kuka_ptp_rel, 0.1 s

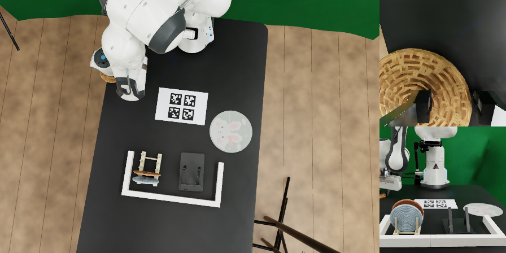R joints -19 31 -23 -155 53 177 -32, 149 -296 20, -21 -4 -98, 29 95 -10, 35. Camera 582 24 1242, -17 -1 -99, -5 100 0

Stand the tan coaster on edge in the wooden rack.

PTP_REL {A1 0.89, A2 -1.56, A3 -3.17, A4 0.07, A5 -1.91, A6 -3.43, A7 -0.13}
GRIP(49.5)
